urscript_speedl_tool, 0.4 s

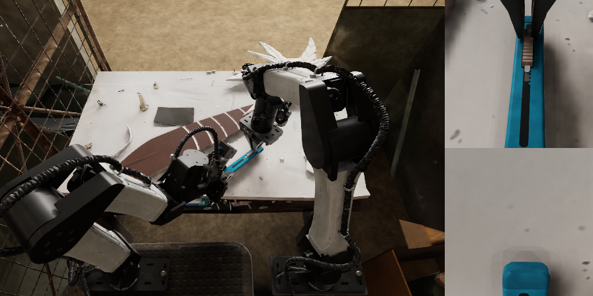R 89 674 446, -9 99 -11, 68 -2 -74, 6. L 7 678 369, 60 54 59, 70 0 -71, 24. Camera 705, -1 84 55, 100 1 0

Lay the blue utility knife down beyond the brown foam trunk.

speedl(in_tool([-0.001, 0.001, 0.000, -0.01, -0.01, 0.00]), a=5) # right
rq_move(255) # right
speedl(in_tool([0.000, -0.001, 0.000, 0.00, 0.00, 0.00]), a=5) # left
rq_move(255) # left
